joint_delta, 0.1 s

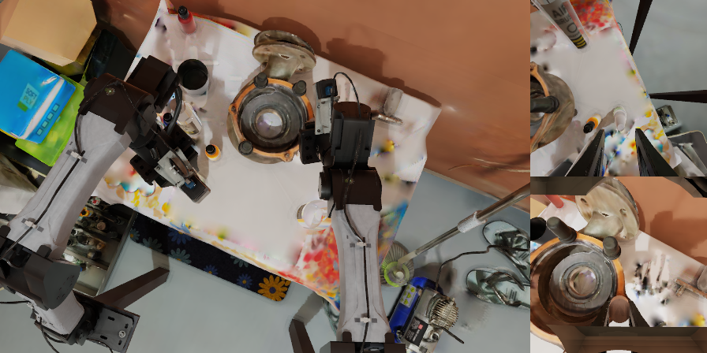R joints 19 126 106 -35 -11 -6, 522 -46 119, 47 37 -80, 51 -86 -10, 24. L joints -6 119 109 -92 28 112, 344 144 160, -22 -45 -87, -91 42 1, 37. Camera 314 -15 972, 9 3 -100, 35 -94 1

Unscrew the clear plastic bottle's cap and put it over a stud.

R500505499502503503495 L500500500500500500499
